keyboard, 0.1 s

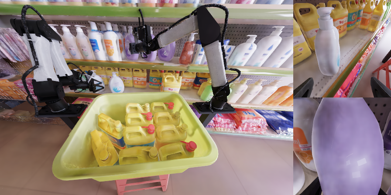R -98 94 739, -51 18 84, 85 -2 53, 63. L -372 348 608, 80 29 53, 55 -2 -83, 94. Camera 495, 1 61 79, 100 -2 0

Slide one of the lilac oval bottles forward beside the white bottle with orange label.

R> r1 s9 q1 x41 L> x1
